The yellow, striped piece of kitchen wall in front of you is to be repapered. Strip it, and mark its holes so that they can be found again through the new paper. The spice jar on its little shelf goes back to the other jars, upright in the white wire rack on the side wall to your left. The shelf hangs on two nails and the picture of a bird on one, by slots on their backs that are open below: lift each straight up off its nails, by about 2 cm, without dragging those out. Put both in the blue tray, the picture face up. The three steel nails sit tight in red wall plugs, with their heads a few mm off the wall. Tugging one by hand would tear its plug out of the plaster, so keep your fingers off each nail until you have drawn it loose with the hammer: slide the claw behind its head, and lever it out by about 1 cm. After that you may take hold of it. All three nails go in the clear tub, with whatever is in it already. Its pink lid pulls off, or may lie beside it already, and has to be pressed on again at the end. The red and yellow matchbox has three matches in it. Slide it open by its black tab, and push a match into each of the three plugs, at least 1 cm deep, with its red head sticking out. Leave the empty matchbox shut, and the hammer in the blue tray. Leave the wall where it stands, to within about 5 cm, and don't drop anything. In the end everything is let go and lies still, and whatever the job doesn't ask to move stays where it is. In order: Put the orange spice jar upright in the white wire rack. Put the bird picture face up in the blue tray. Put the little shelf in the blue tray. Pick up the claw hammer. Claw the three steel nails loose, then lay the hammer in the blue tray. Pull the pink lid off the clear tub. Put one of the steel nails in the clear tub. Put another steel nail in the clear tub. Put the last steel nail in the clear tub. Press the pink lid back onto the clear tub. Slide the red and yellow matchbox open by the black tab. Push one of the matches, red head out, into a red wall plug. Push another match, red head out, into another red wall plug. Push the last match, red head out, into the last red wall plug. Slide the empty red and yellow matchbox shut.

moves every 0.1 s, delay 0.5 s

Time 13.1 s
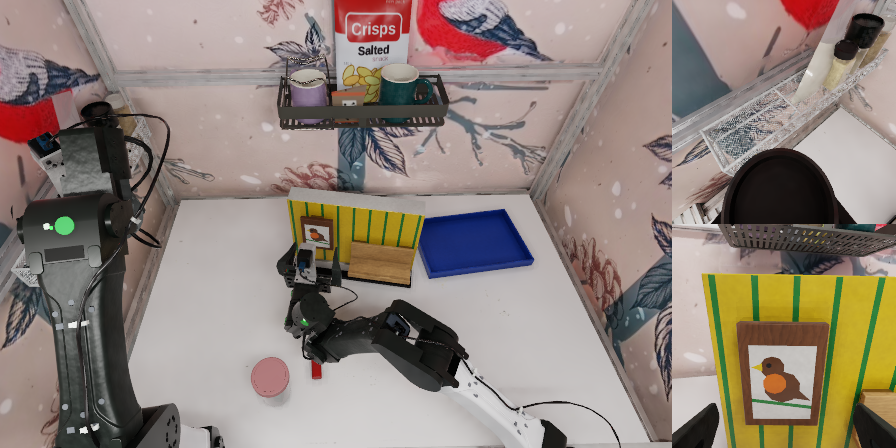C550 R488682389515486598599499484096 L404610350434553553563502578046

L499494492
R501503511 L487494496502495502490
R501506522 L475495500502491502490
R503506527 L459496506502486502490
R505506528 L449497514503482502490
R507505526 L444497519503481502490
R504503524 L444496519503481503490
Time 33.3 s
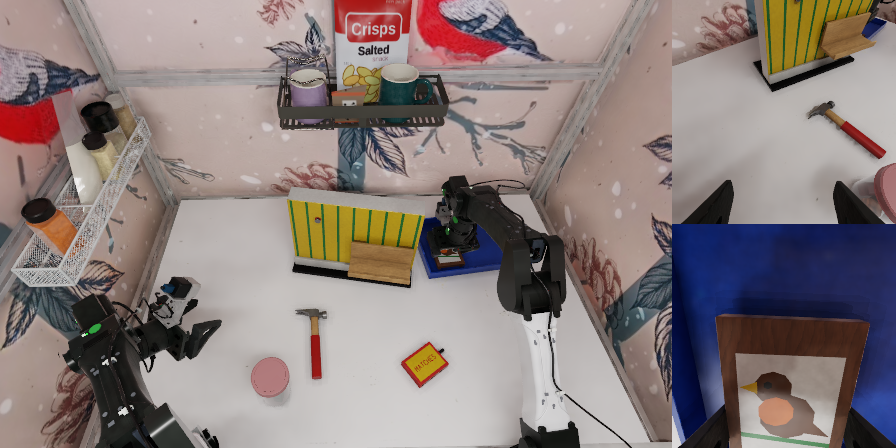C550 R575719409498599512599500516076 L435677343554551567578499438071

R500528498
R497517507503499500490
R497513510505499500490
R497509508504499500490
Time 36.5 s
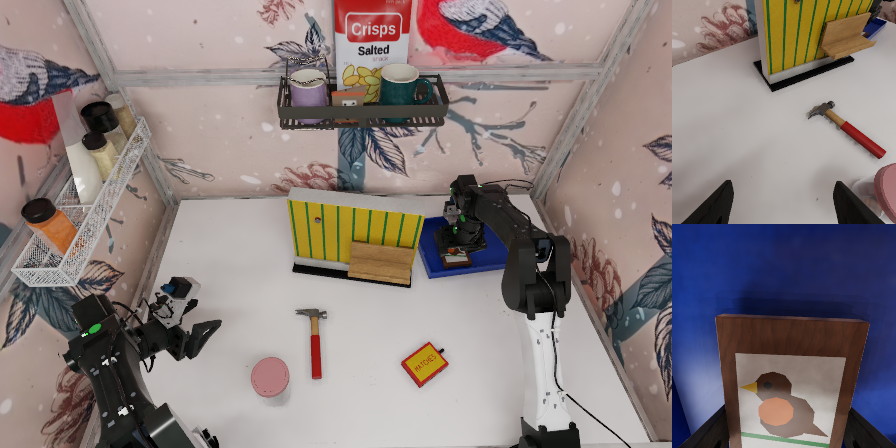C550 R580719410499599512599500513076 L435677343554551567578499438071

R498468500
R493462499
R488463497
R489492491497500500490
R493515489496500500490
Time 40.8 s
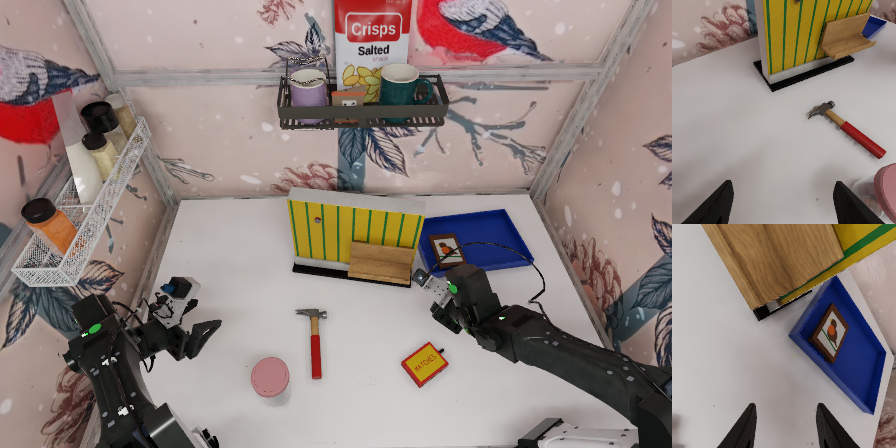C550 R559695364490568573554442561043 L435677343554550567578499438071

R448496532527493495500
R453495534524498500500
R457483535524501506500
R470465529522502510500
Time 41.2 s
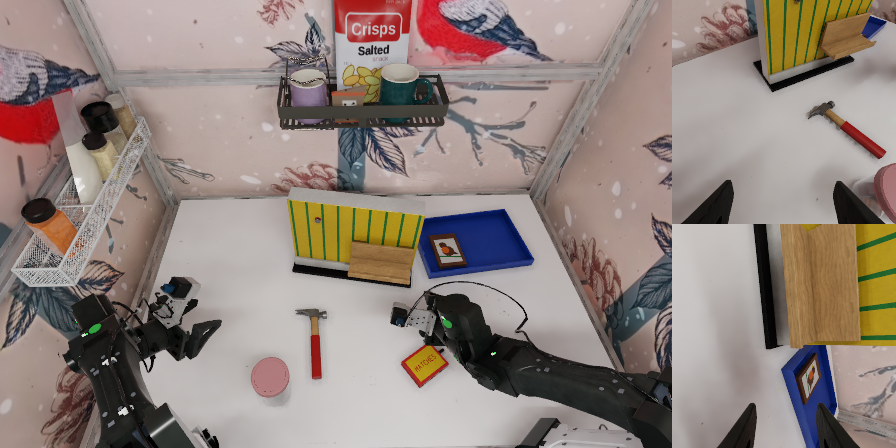C550 R547696360476552582515418556043 L435677343554550567578499438071

R482462520517502510500
R493466512512502508500
R496473509509502505500
R496477508508502504500
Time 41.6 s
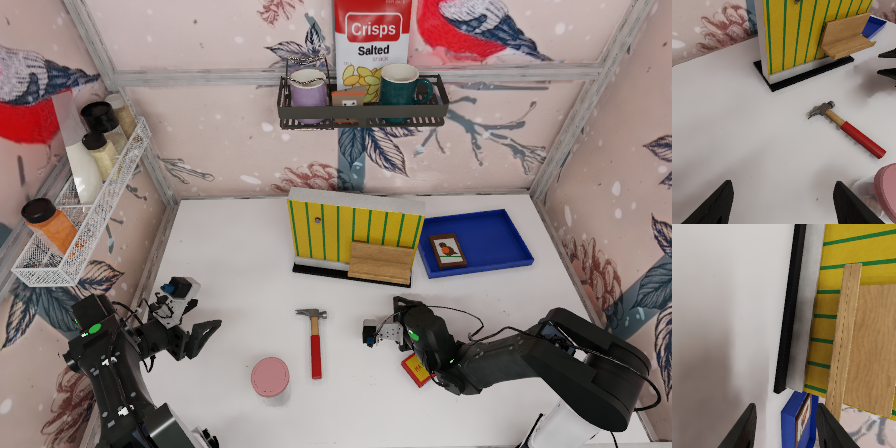C550 R533708365473545585495411546043 L435677343554550567578499438071

R496478507507502504500
R496479507506502504500
R496480506506501504500
R496480506506501504500
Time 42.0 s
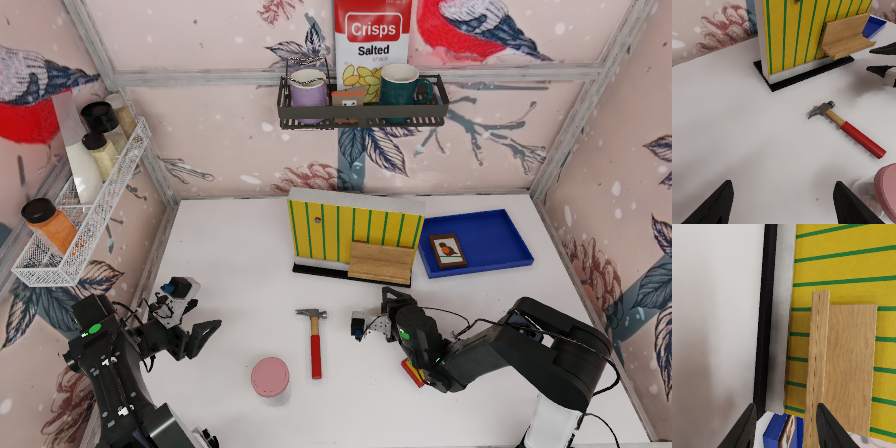C550 R528704369471535589500407536043 L435677343554550567578499438071

R496480506506501504500
R496480506506501504500
R496480506506501504500
R496480506506501504500
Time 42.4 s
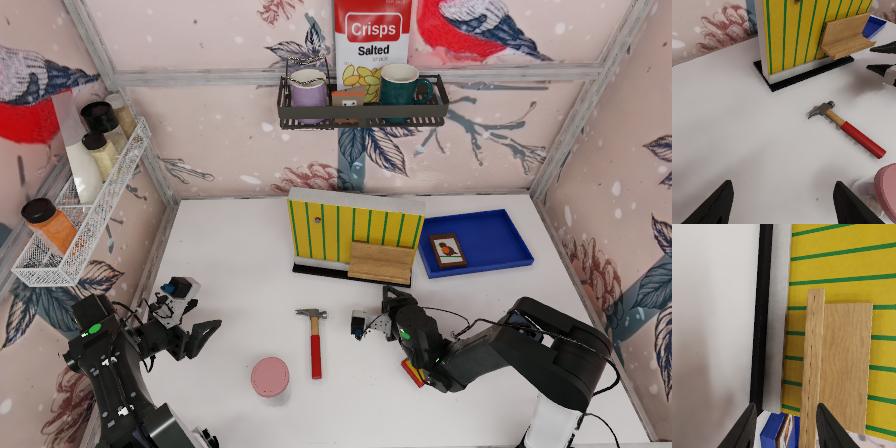C550 R528704369472534590500406535043 L435677343554550567578499438071

R496482505505501504500
R497485504504501503500
R498489502503500502500
R499492501
R499492500
R499493500
R499494500
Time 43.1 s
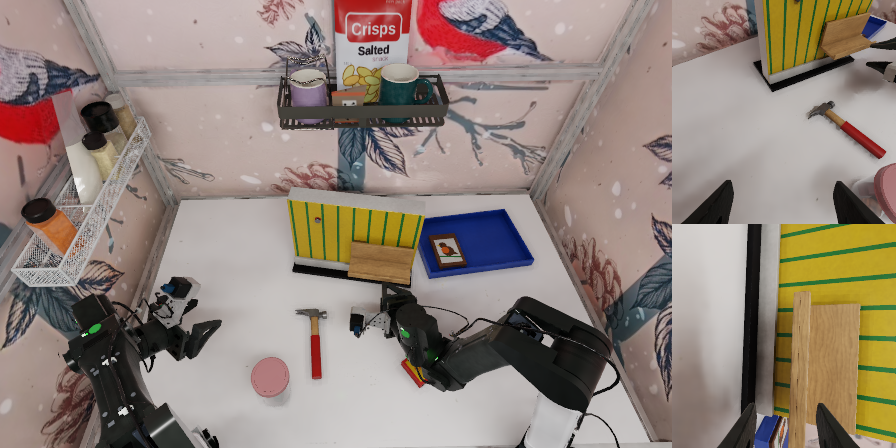C550 R527701371472530591502405532043 L435677343554550567578499438071

R499494500
R499494500
R499494500
R499494500
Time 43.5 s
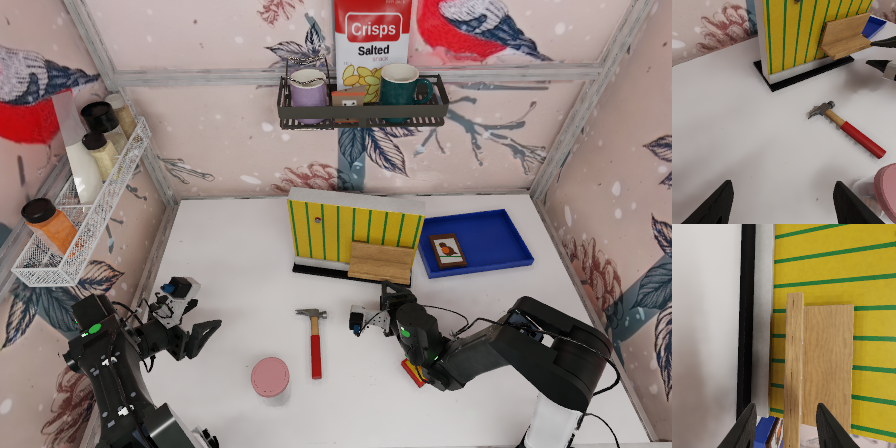C550 R527700371472529591503405531043 L435677343554550567578499438071

R499495500
R499497500
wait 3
R497502509500501500500
R494505517
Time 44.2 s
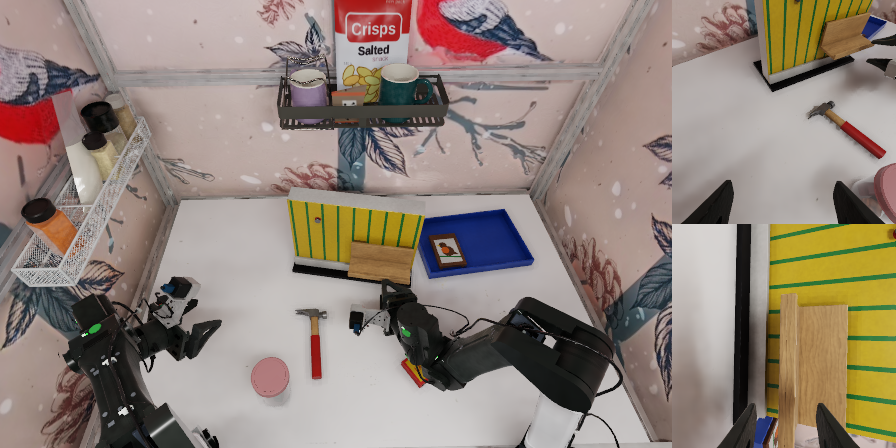C550 R527699371471528592504405530043 L435677343554550567578499438071

R493507521500502500500
R495516520498502498500
R499520517497501497500
R499519516497500497500
R500517511497500497500
R500516506497499498500
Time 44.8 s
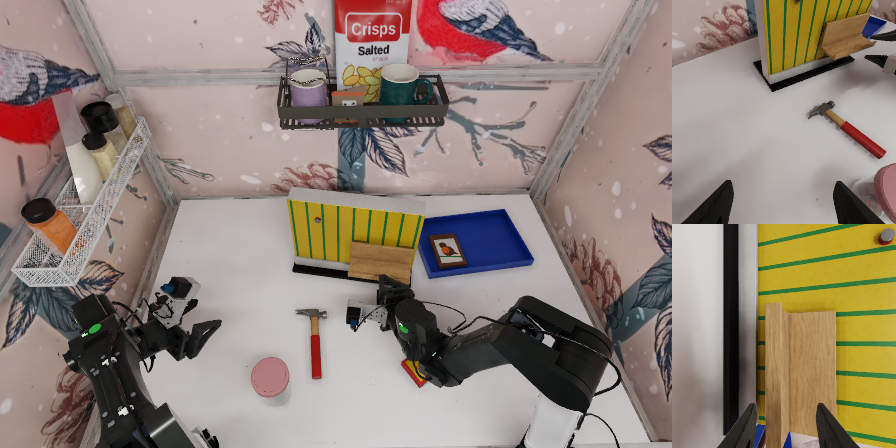C550 R524696374471525592506404528043 L435677343554550567578499438071

R500515502497499498500
R500515501497499498500
R501515501497499498500
R501515501497499498500
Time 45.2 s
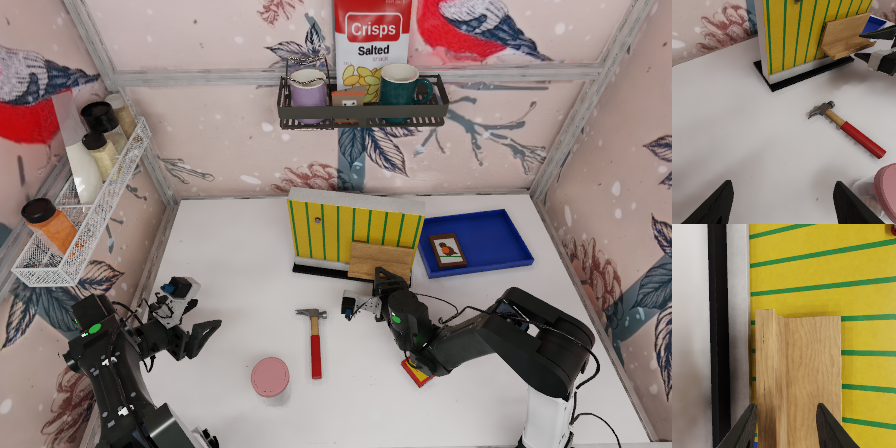C550 R523697379473524593507404527043 L435677343554550567578499438071

R501514501497499498500
R501514501497499498500
R501515501497499498500
R501515501497499498500
R501514501497499498500
R501514501497499498500
R501514501497499498500
R501515501497499498500
R501515501497499498500
R501513501497499498500
R500509501498499499500
R500509501
R500509501
R501509501
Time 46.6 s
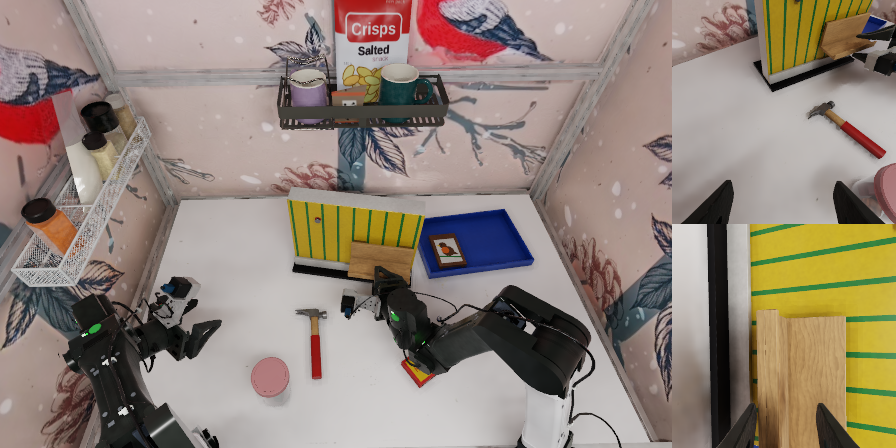C550 R523698380474525593506404528043 L435677343554550567578499438071

R500509501
R500509501
R501509501
R501509501
R501509501
R501509501498499499460
R501509501498499499460
R501507501498500499479
R501504501499500500486
R501504501499500500486
R501504501499500500486
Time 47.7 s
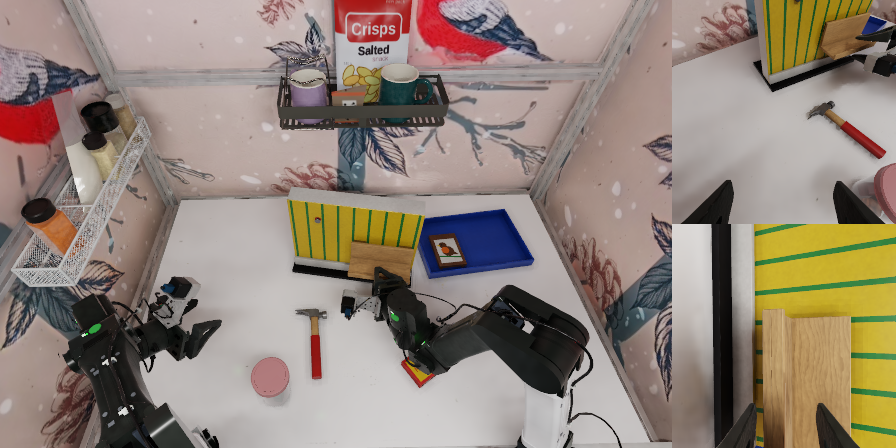C550 R523699380473526593506404528033 L435677343554550567578499438071

R501504501
R501504501
R501504501
R501503501
R501503501
R501503501
R501503501
R501503501
R501503501
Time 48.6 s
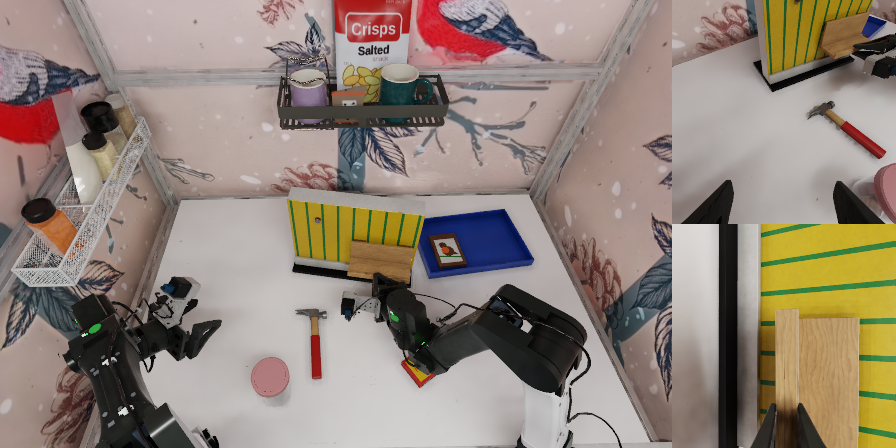C550 R523700380473527592505404529015 L435677343554550567578499438071

R502494504501501501490
R504485506503502503490
R504478506503502504490
R503471506504502504490
R503467506504502504490
R504462506504503504490
R504458506505503504490
R503454507506503504490
R502459507507503504490
R501466508507503504490
R501468508508503504490
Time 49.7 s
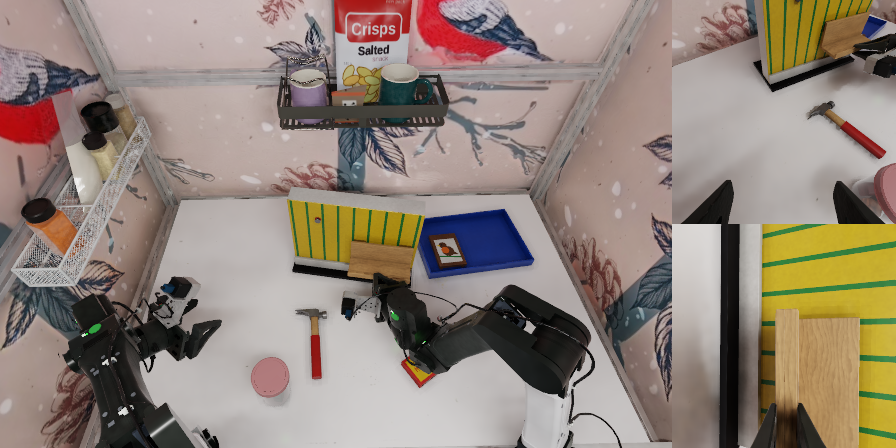C550 R523700379472528592504405531015 L435677343554550567578499438071

R501468508508503505490
R501468508508503505490
R501468508508503505490
R501468508508503505490
